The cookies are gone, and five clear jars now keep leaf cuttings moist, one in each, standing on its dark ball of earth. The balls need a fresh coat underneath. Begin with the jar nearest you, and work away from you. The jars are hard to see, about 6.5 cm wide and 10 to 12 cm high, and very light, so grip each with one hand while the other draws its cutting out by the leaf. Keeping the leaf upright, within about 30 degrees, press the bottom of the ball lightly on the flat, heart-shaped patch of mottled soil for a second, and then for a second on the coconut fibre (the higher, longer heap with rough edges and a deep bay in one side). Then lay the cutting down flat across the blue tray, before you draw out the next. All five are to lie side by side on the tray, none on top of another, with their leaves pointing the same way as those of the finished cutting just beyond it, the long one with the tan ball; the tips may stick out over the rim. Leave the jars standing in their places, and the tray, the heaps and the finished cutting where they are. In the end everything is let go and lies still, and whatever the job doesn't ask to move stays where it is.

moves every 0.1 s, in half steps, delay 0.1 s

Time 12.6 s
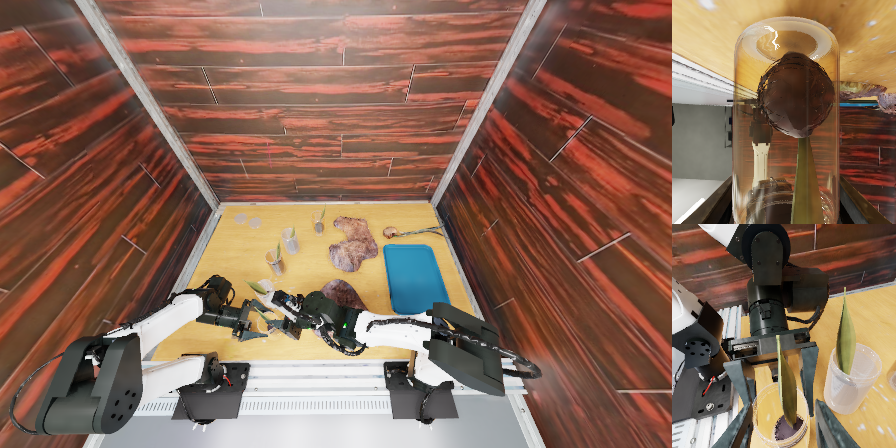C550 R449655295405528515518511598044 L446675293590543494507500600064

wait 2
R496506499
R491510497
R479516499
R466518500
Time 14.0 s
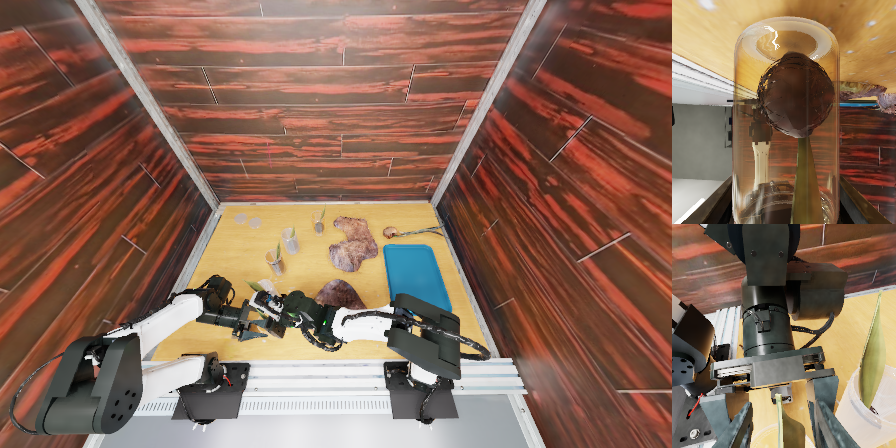C550 R437660296405529513516511598024 L446675293590543494507500600064

R499506499499504499476
R500508497497502497486
R500506497497502497488
R503508500497502497491
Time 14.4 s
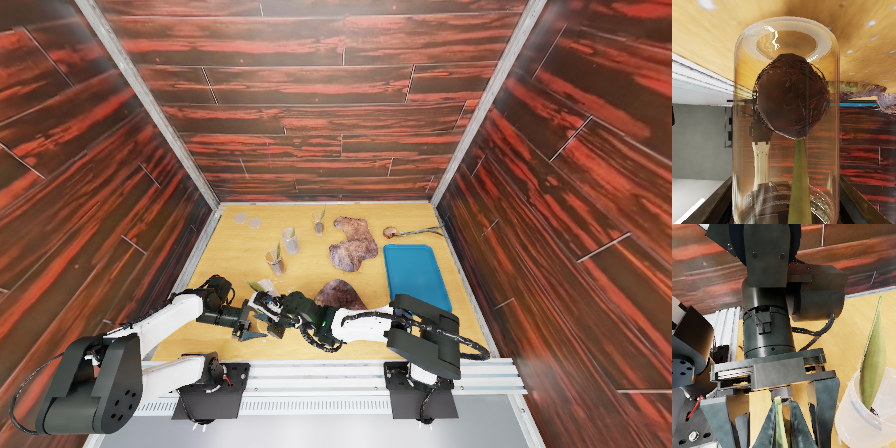C550 R437660296405529514517510598009 L446675293590543494507500600064

R503506500497502497492
R503506500497502497492
R501504499
R501500499
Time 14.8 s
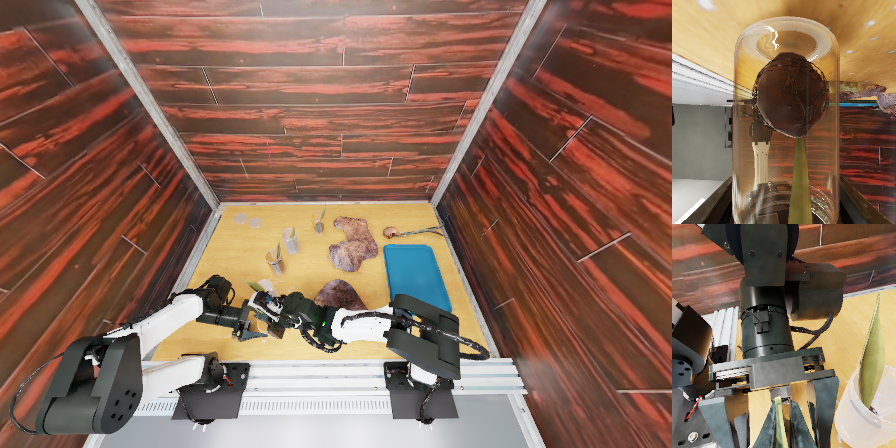C550 R437660296405529514518511598009 L446675293590543494507500600064

R503480497501500499492
R504462496
R504426493504504501492
R507390493509504506492
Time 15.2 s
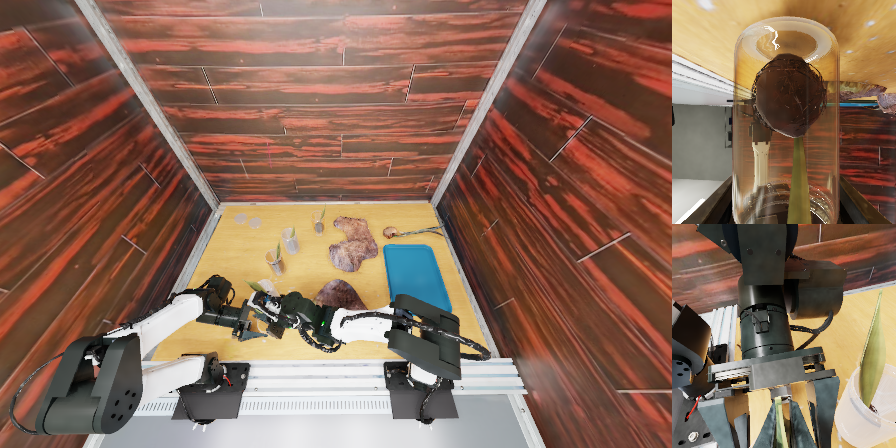C550 R437658295407533515520510598009 L446675293590543494507500600064

R507354493513506510492
R508340494514508511492
R511344494513508510492
R516356496514510506492
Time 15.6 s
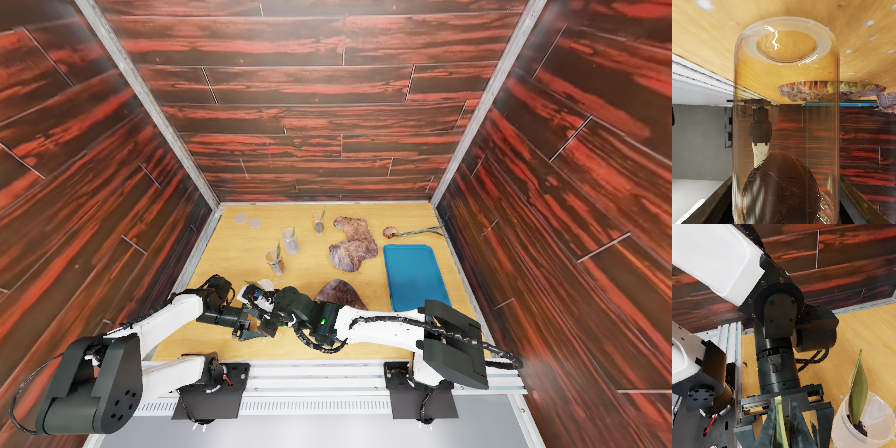C550 R436638294406527519522507597009 L446675293590543494507500600064

R527374501513510504492
R538384507513512504492
R570420526511516503492
R591450539510520501492
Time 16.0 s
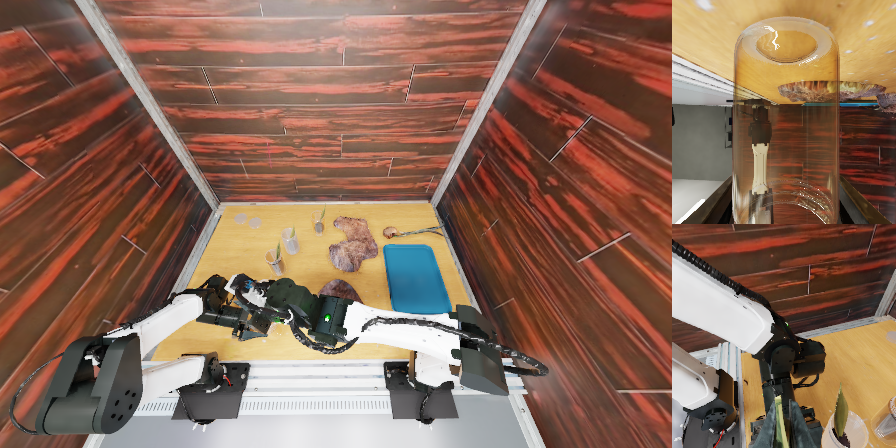C550 R439622294406525524526505596009 L446675293590543494507500600064

R618490557510522501492
R635526571508526500492
R642550575507528499492 L500500500500500500520
R636550570507524501492 L500500500500500500520
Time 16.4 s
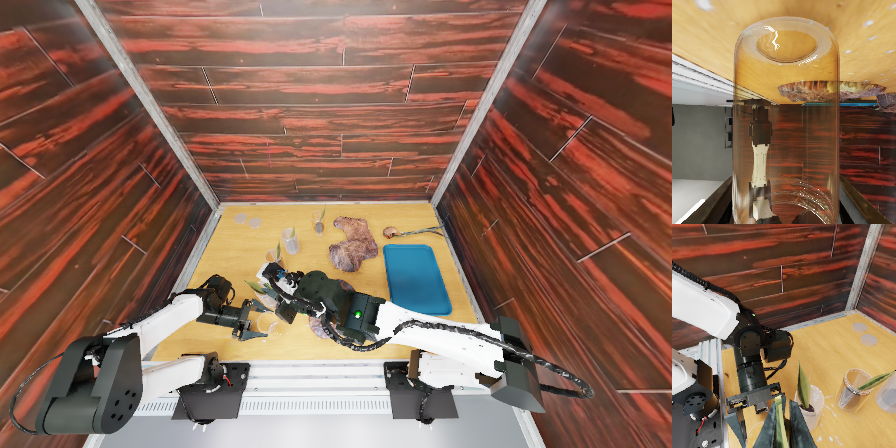C550 R459627304411528537540503592009 L446675293590543494507499600069

R632540565510522507492 L500500500500500500514
R628532561511520511492
R612534551511514511492
R597536544511510511492
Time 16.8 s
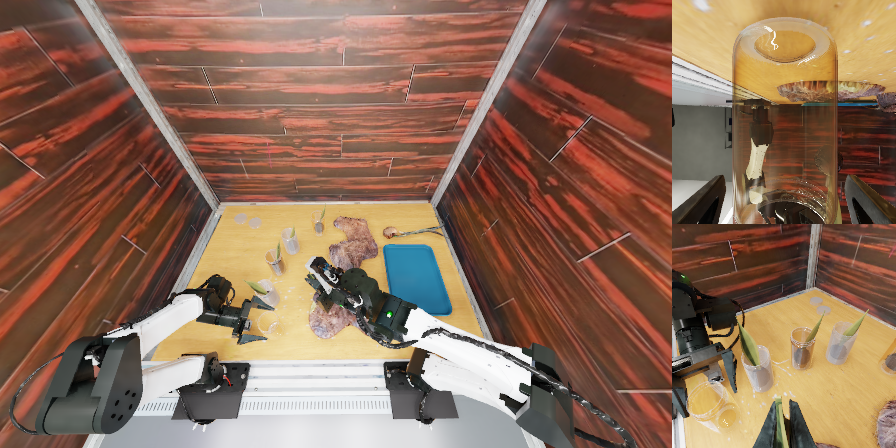C550 R484640318421530553556503583009 L446675293590543494507499600083

R565544528511504508492
R543552517510500507492
R517554503506494503492
R504556499501492499492
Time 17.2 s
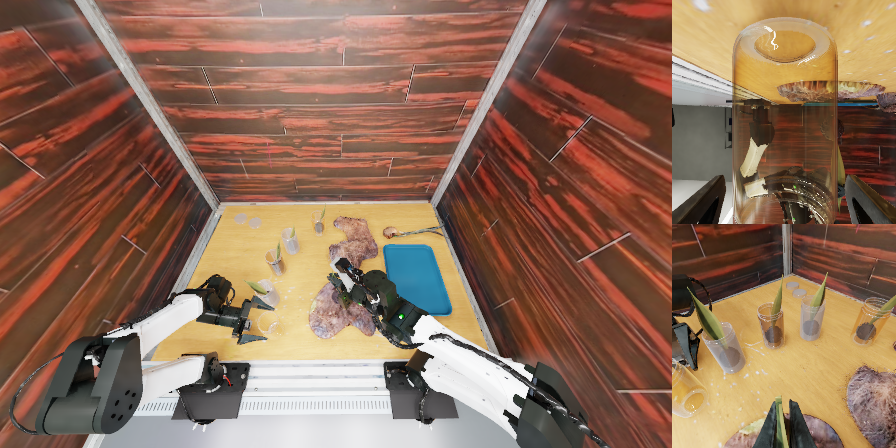C550 R492652321423533555560505580009 L446675293590543494507499600083

R500550497497494494492
R503546494494494492492
R506530491497496492492
R508530489496496490492
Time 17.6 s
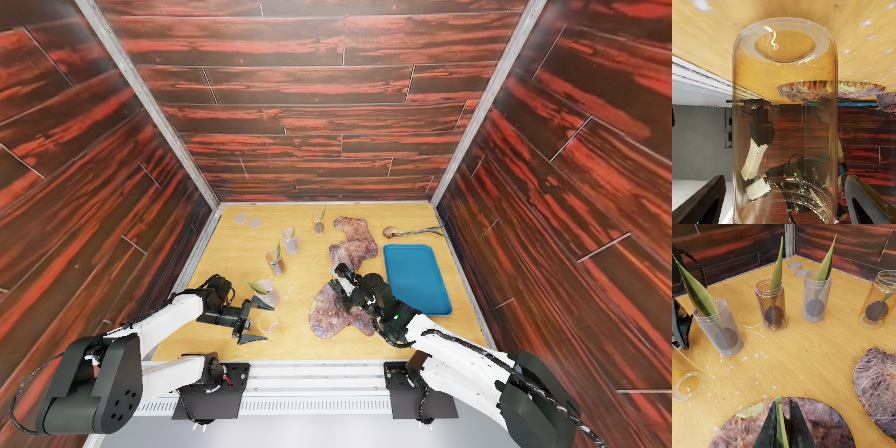C550 R492659321424538553559506580009 L446675293590543494507499600083

R510530490494496492492
R511530491494496492492
R510530490496496490492
R510530490494496492492
R510530490494496492492
R510530490494496492492
R510528490494498492492
R508528491494498492492
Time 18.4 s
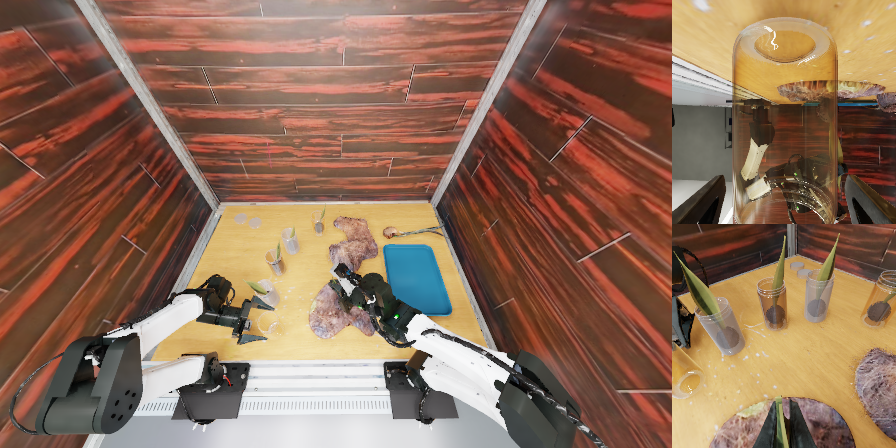C550 R492659320423538552558506581009 L446675293590543494507499600083

R510528493494500492492
R510526493494500492492
R508526494494502492492
R510526496493502493492
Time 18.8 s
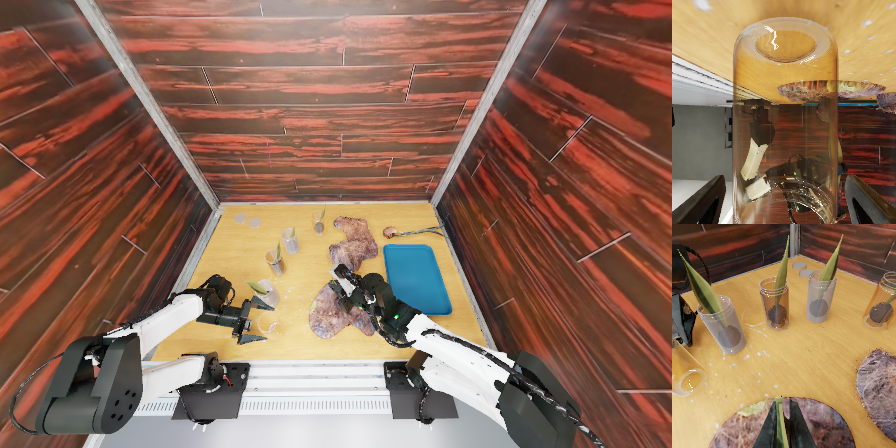C550 R492659320423538551557505582009 L446675293590543494507499600083

R508524497494502494492
R508524494494502494492
R507524496494502494492
R507524496493502493492
R507522496493502493492
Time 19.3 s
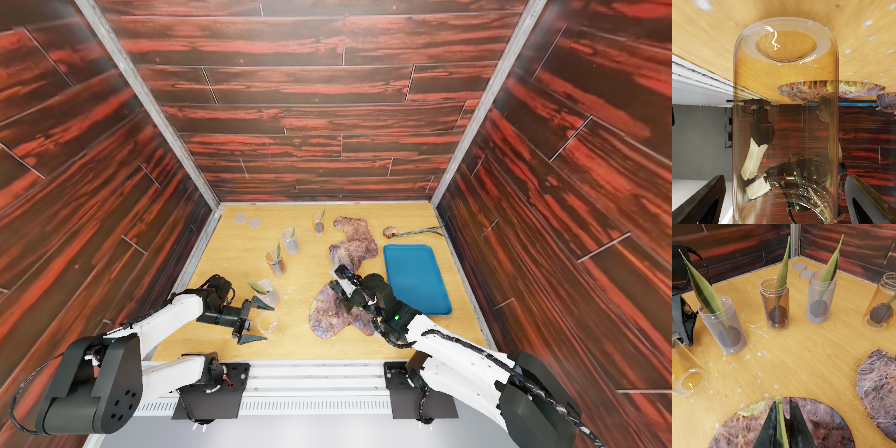C550 R492659320423537551557505582009 L446675293590543494507499600083

R507524496493502493492
R506518497494502494492
R504514499497502497492
R501492501503502503492
R500472503510502510492
R503436506520502517492
R503400511529504525492
R510370535531512528492
R513340561536518532492
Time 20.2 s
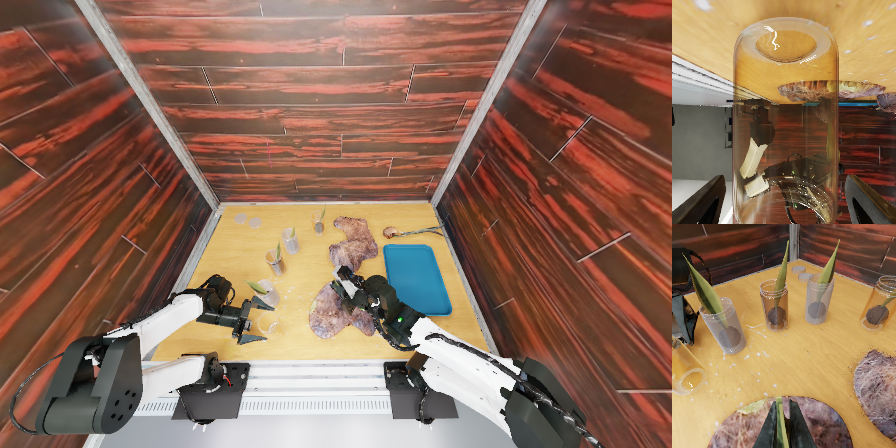C550 R494657320423534553558504582009 L446675293590543494507499600083

R518332605531530528492
R520324637530538524492
R525350665524546518492
R533378675520550514492
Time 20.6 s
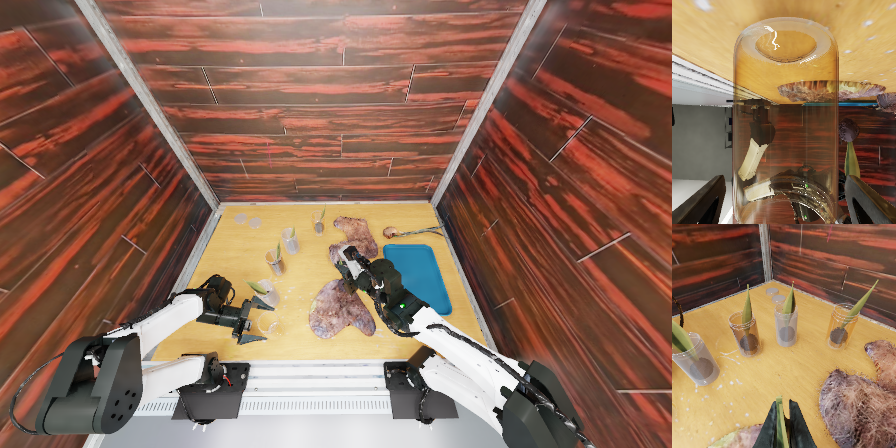C550 R498644338432529568571501571009 L446675293590543494507499600083

R538406678517550511492
R540414676517550511492
R535416658520542514492
R531416640524534515492
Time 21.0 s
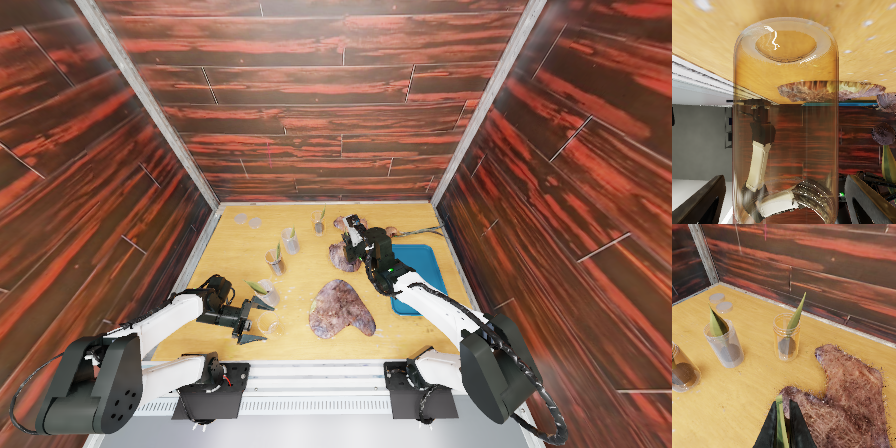C550 R505645364452536580586499552009 L446675293590543494507499600083

R521416602526522517492
R511414575528514517492
R498404548530508518492
R492396537531506520492
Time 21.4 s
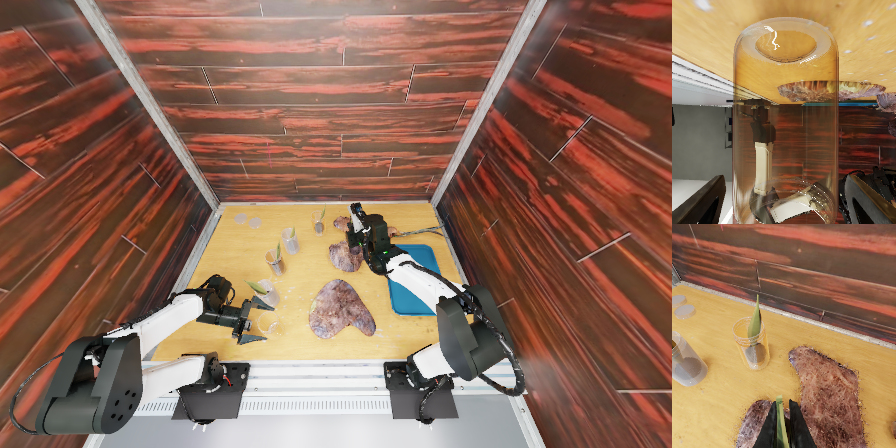C550 R510648374459539583590499544009 L446675293590543494507499600083

R490394533533504518492
R490396530533504518492
R492398528533504518492
R492398528533504518492
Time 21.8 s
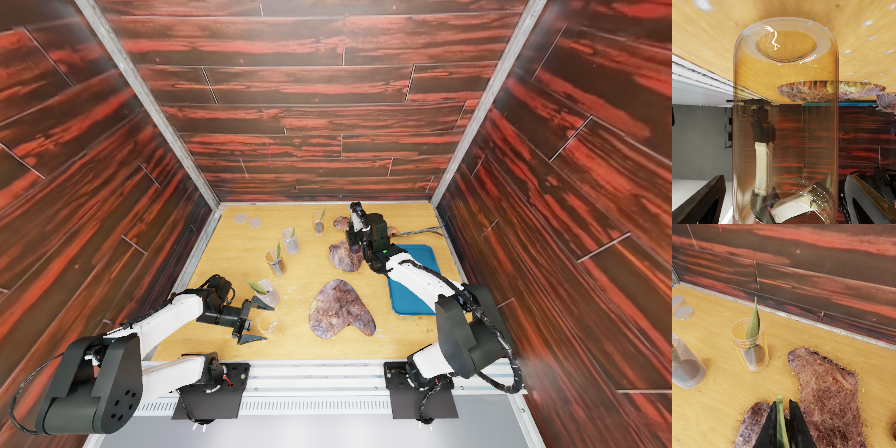C550 R509647374459538583590499544009 L446675293590543494507499600083

R492406526530504518492
R495426520526504514492
R497450511518502510492
R497470506511500506492
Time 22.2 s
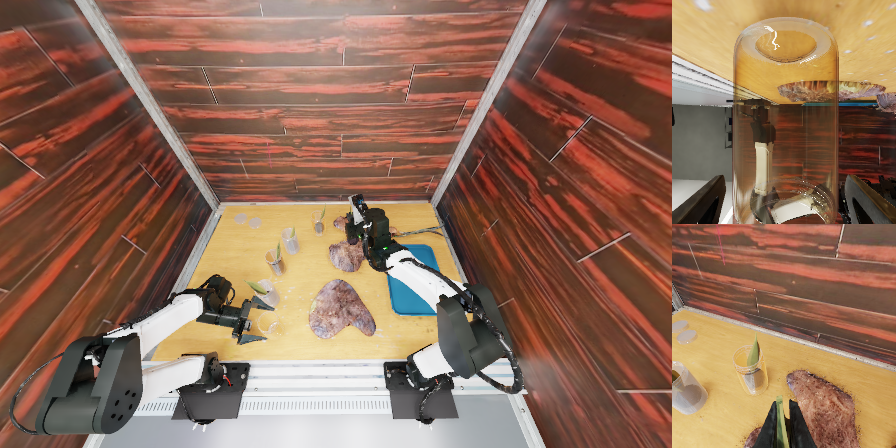C550 R509637378459527587591500542009 L446675293590543494507499600083

R497482503507500504492
R497490500
R499494499
hold
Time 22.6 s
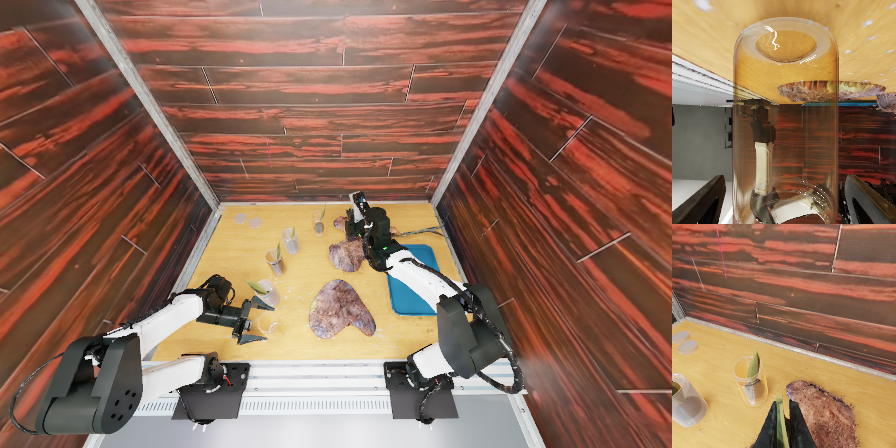C550 R508635378459523588591501542009 L446675293590543494507499600083

hold
hold
R499508499 L494498500
R499514499 L489496500
R500530500 L475492500
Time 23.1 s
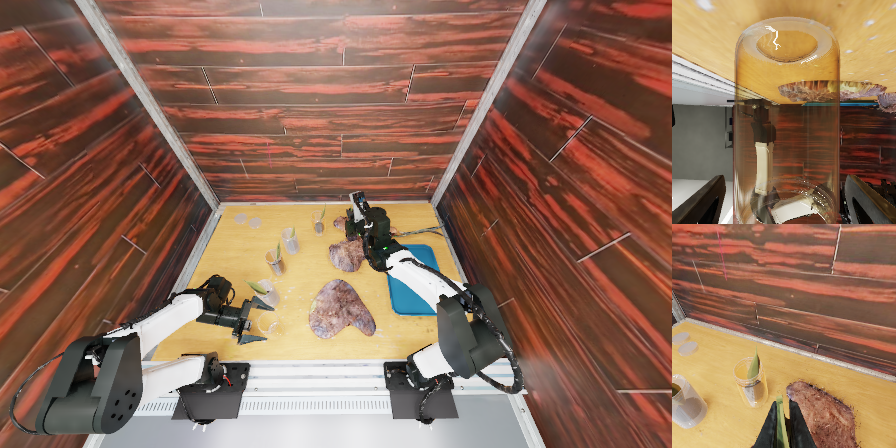C550 R508635378459522588591501542009 L446675293590543494507500600083

R500548500 L460488503
R501576496493500496492 L446484500
R500600494487500493492 L441482492503506500500
R503600491482500490492 L438478489506510500500
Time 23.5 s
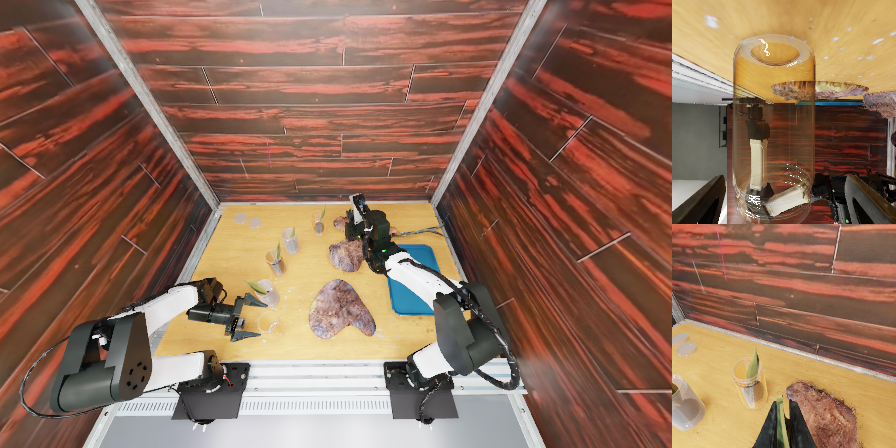C550 R509640378459523588591501542009 L438674297590543498502500600083

R503590489480500492492 L438472492508514500500
R504570487483500492492 L436466505516516501500
R503562486483500492492 L434460519520516503500
R503556489483500492492 L430462537521514507500
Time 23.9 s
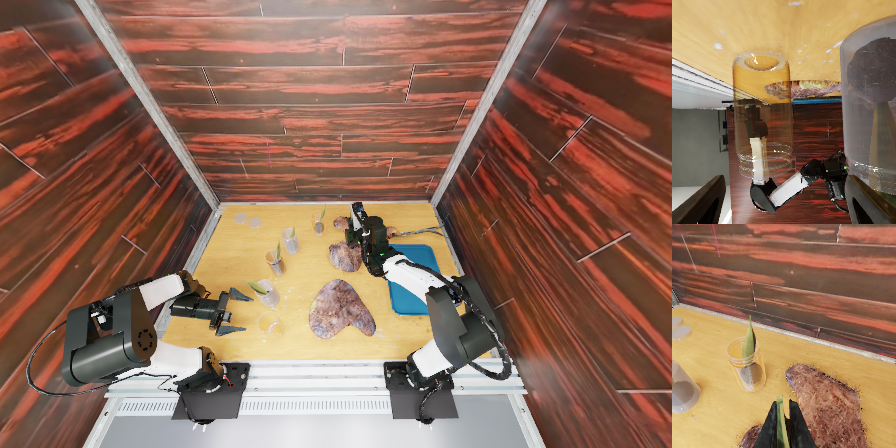C550 R509647378460528587591501542009 L425669302589545502504489599083

R503552489484500493492 L430464552518512510500
R501550487484498493492 L435476563514510508500
R501546490487498493492 L440488570507508507500
R501544490487498493492 L464510565497506500500
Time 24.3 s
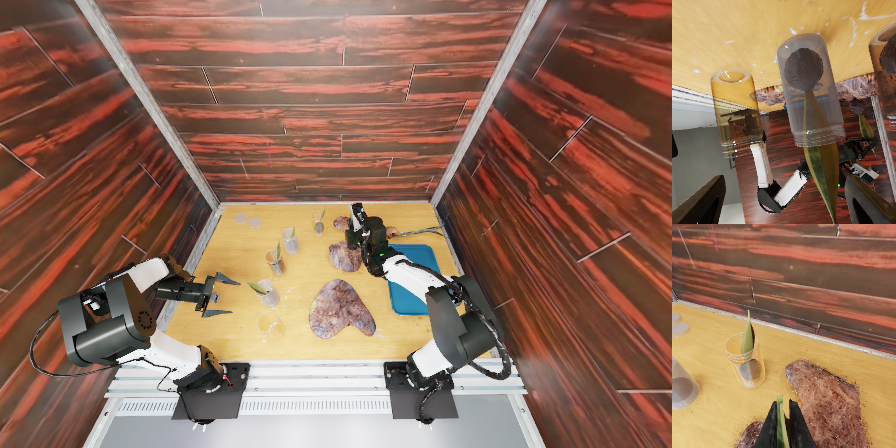C550 R509648378460529587591501541009 L415666314587550504508478597083

R501544490489498494492 L485524561487504496500
R501540490489498494492 L517534539479502490500
R500534492490498496492 L540536531474500489500
R499520496496500499492 L552524515476496490500
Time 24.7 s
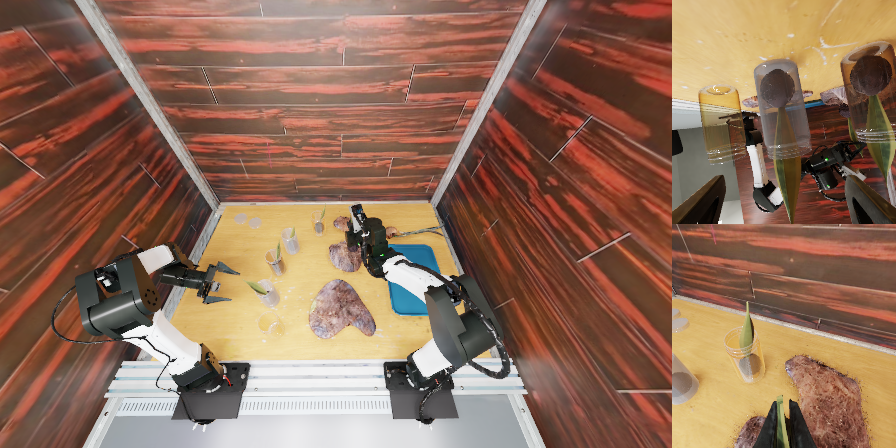C550 R509650377460531586591501541009 L414671322588547498511485598083

R499510499499500499492 L555514507474494492500
R497486500509500503492 L548506497476492493500
R496462501516498507492 L541502493477492495500
R504432504520502514492 L528498494483492494500
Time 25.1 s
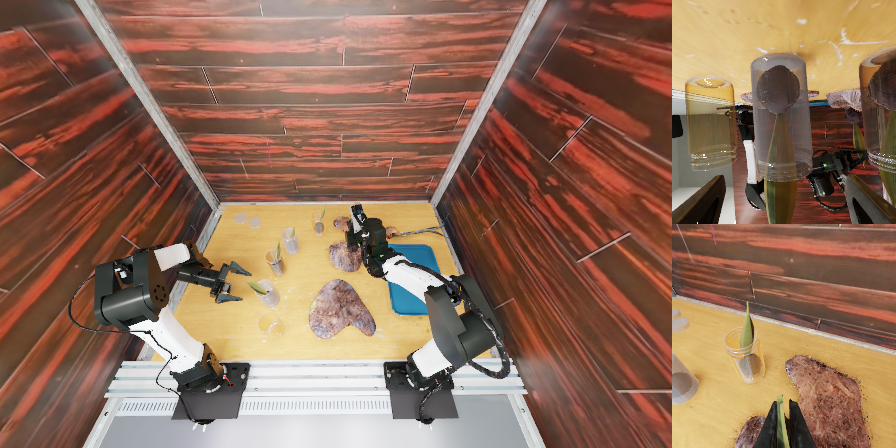C550 R509650377460530587591501541009 L422673322589545493510495599083

R514402506524506518492 L518496496489492497500
R545388514514520528492 L510494499494494497500
R572374521507530538492 L507494499496494499500
R616388536488548550492 L506494497
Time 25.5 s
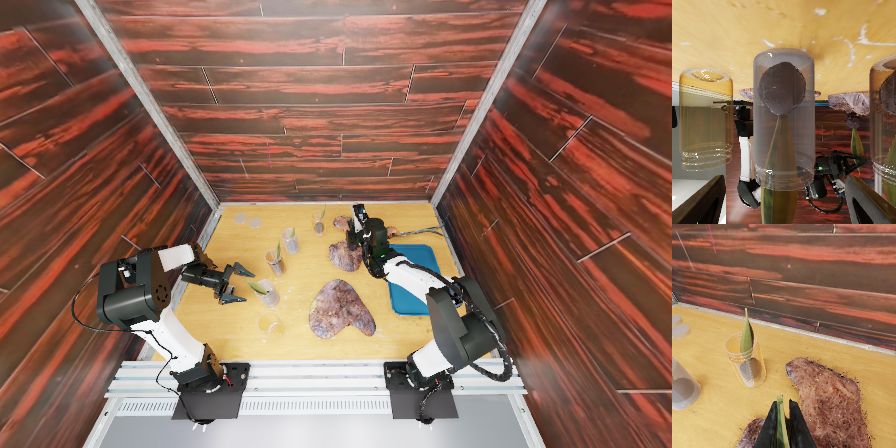C550 R513646378463528588593507537009 L424673322590544493508499600083

R643414543472560557492 L506494497
R662462535457566561492 L507492496
R666504523447566563492 L506494497
R666536508441566563492 L504496499
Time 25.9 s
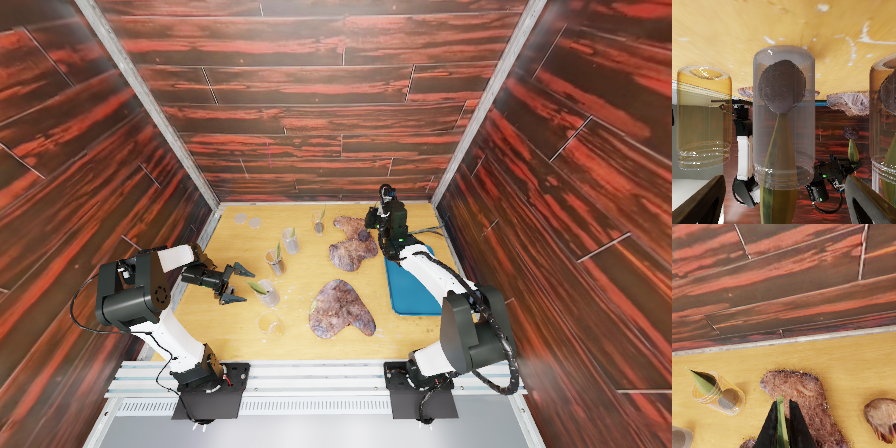C550 R538640385484538591594535502009 L424672321590543494507499600083

R660556503440564564492
R650574490437562564492
R643582480438562566492
R633584468438562566492
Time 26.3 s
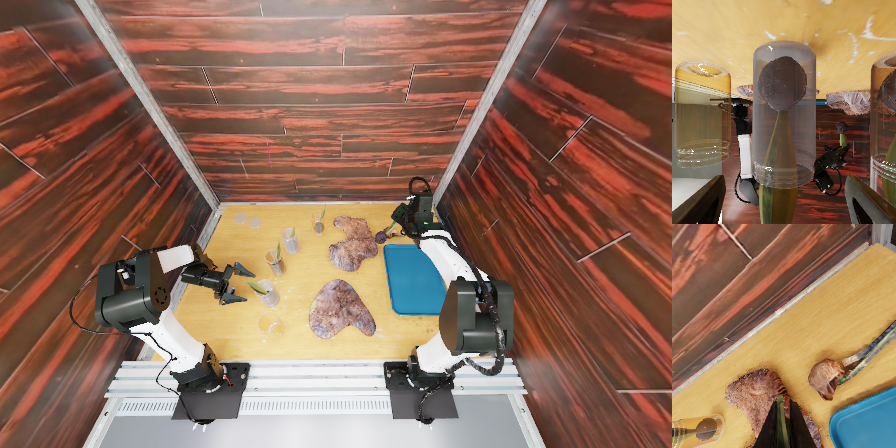C550 R566652386501564577573552456009 L424672321590543494506500600083

R627582459441562566492
R606584452444558563492
R587588451445556558492
R553594457452548551492
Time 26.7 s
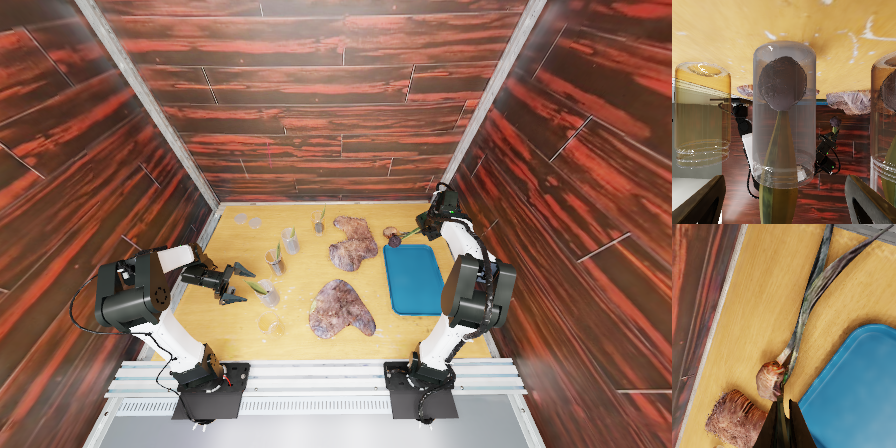C550 R588668380502584553536549421009 L425672321590543494507500600083

R531596466459542547492
R510586473468534538492
R501572484476528530492
R499542496487522521492
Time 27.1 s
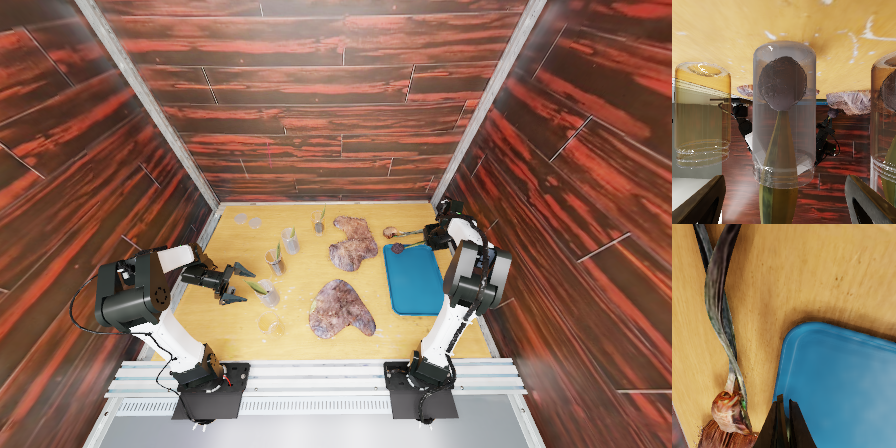C550 R592687374493594534512534407008 L425672321590543494507500600083

R501520501493516516492
R504500507499512510492
R504490507501508507492
R504486507501504504492
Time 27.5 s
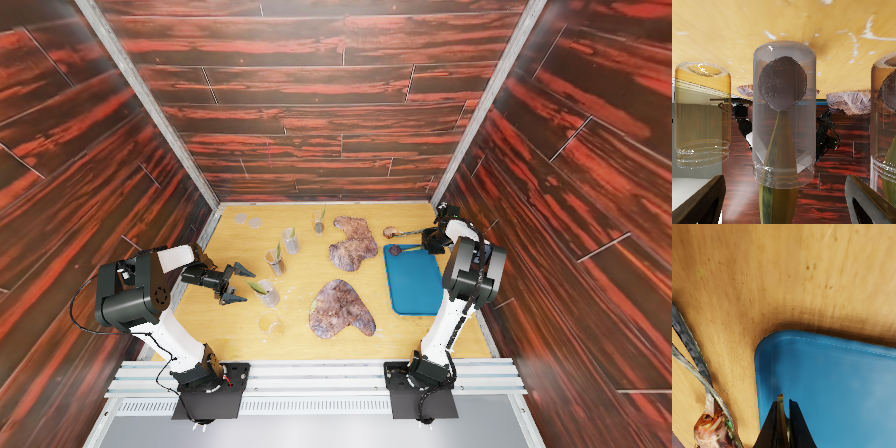C550 R592691373490595530504531405008 L425672321590543494507500600083

R504484507
R504484507
R503486506
R503490503
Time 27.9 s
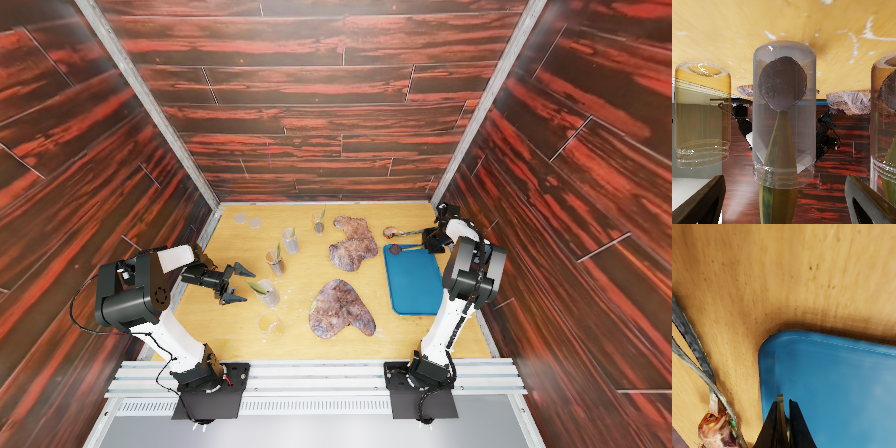C550 R592690374490594531503532405008 L425672321590543494507500600083

R500494500
hold
hold
hold
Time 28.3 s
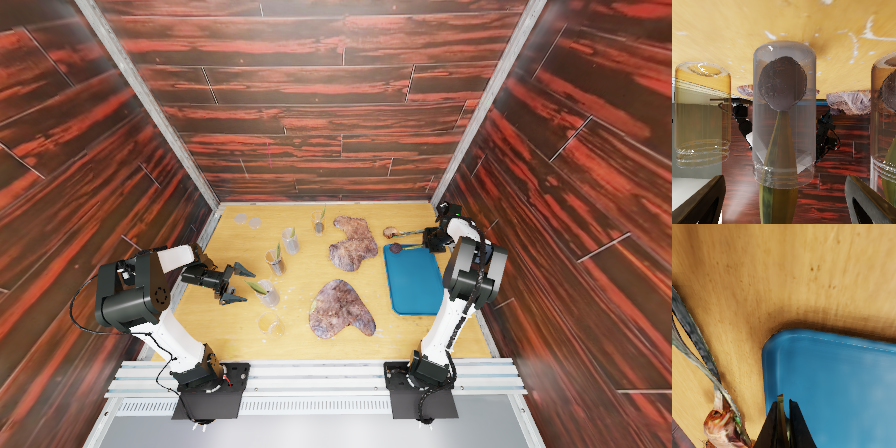C550 R592689374489594531502531405008 L425672321590543494507500600083

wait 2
R499504501
R499508501
R497516500
R496524499
R494530497
R494536494
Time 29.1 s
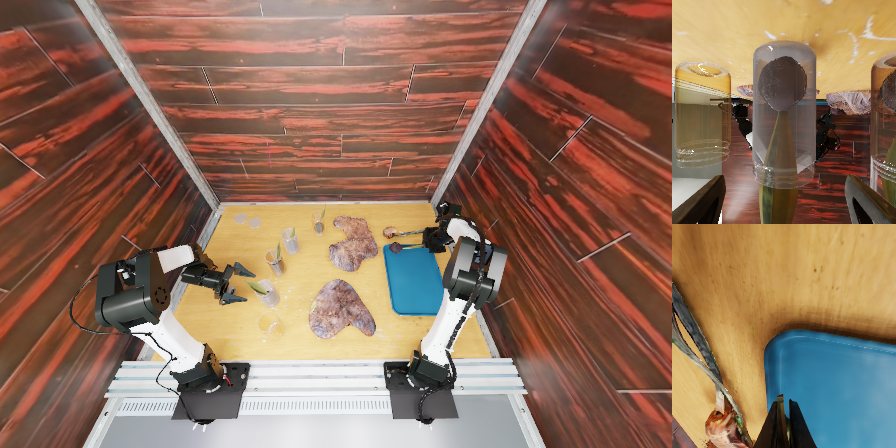C550 R592691374489594532502532405008 L425672321590543494507500600083

R494530494
R496524496
R496514496501500499528
R496510496500500500528
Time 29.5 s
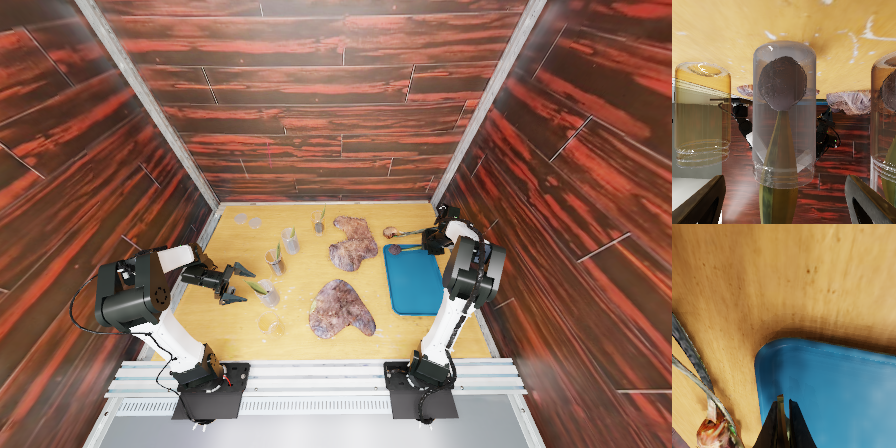C550 R592693374489594532502532405014 L425672321590543494507500600083

R497494489500500500521
R500478483
R501452476
R503426469500498497500
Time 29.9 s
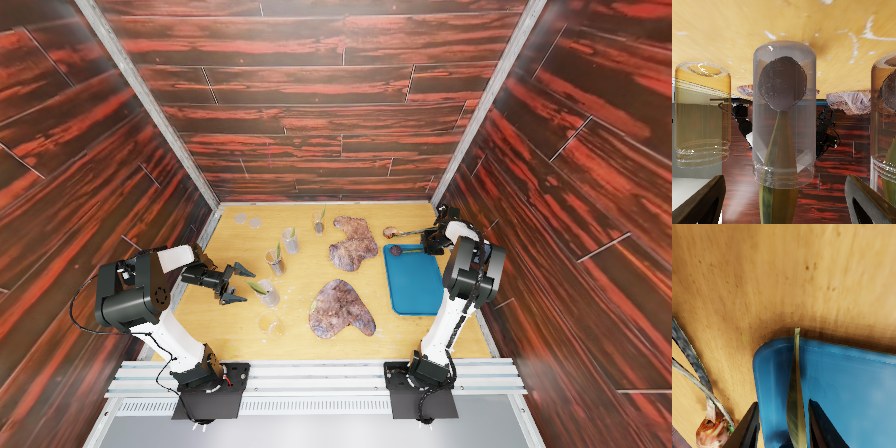C550 R591693373488594531501531405035 L425672321590543494507500600083

R487408479504490490500
R470400493510480482500
R434420513514464472500
R400442528514450463500
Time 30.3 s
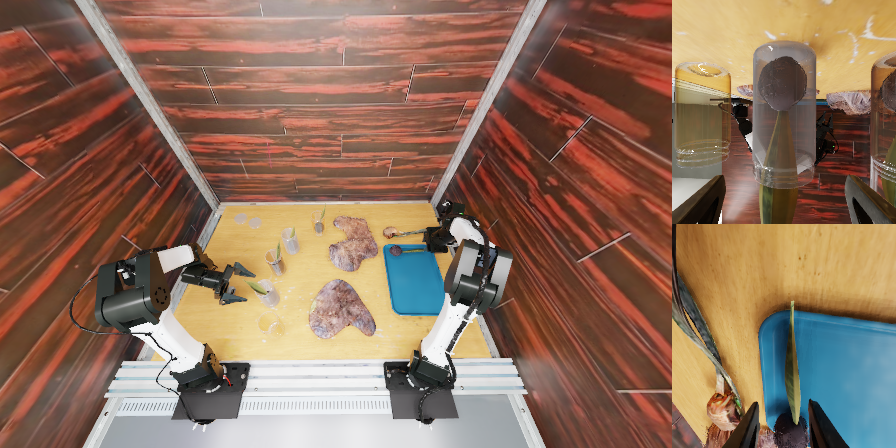C550 R589682372489594532507533406035 L425672321590543494507500600083

R370462538515440456500
R363472542518438450500
R367472538522440449521
R372466534528442449521
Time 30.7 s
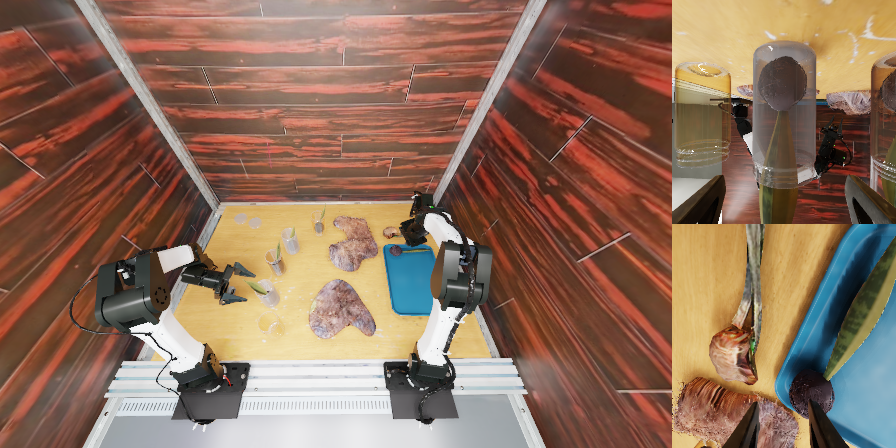C550 R563680378494594534543533416044 L425672321590543494507500600083

R373458527532446450512
R373452524536448452500
R370448515538450456500
R370446510541450459500
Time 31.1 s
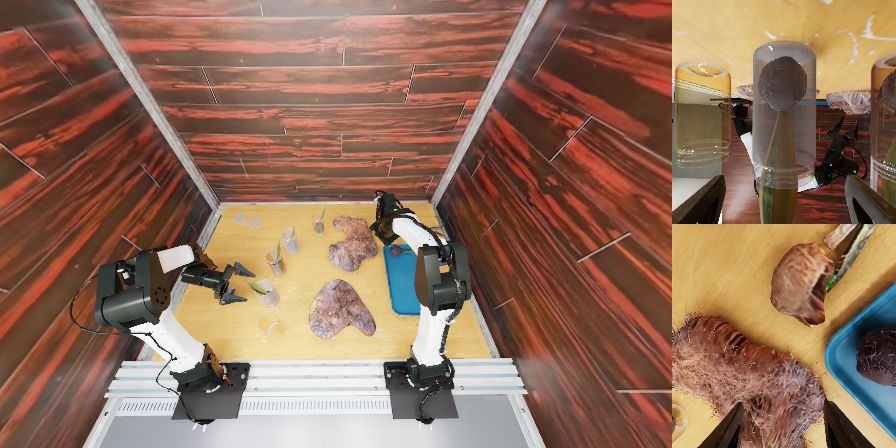C550 R538678381499590544572531438056 L425672321590543494507500600083

R370442498541454461500
R371440491542456463500
R370434481545458466500
R372432473545458468500
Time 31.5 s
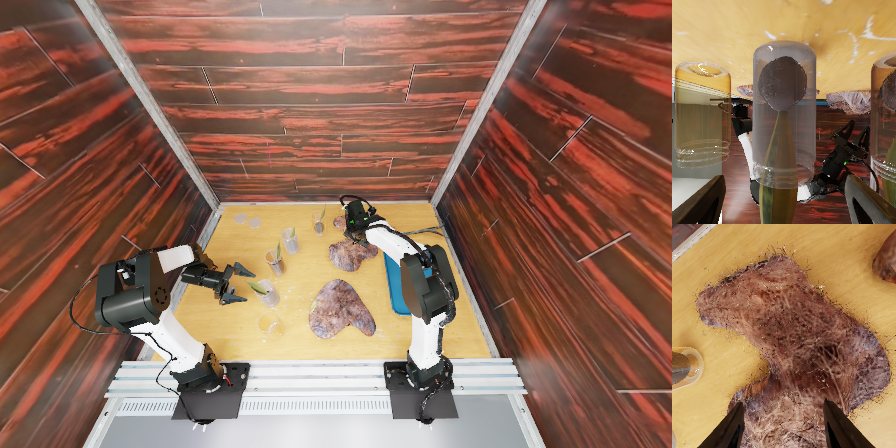C550 R510674377498582557592525468056 L425672321590543494507500600083

R375430464546462473500
R378430459546464476500
R381432447548466477500
R384434439548466480500
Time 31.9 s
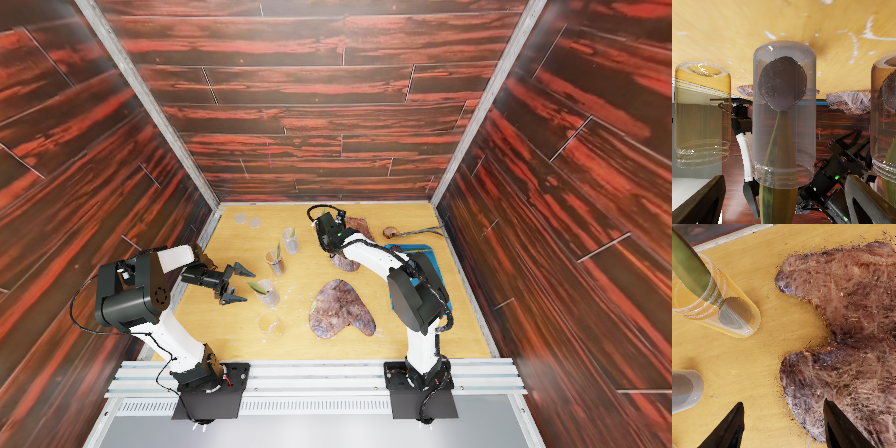C550 R490670369492574567598518492056 L425672321590543494507500600083

R388438429548468483500
R390438423549470487500
R399438415548472491500
R403436407548474494500
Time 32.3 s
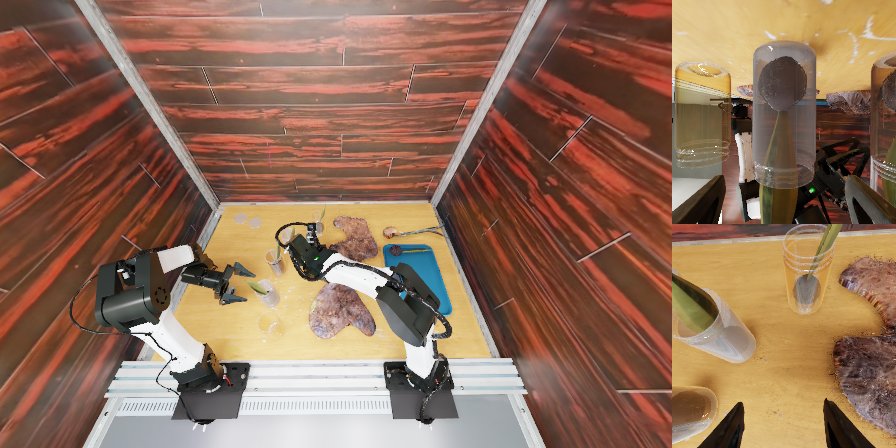C550 R469668354482564575598509516056 L425672321590543494507500600083

R411434399547474498500
R418430395547476501500
R430430386545478502500
R435430380545480505500
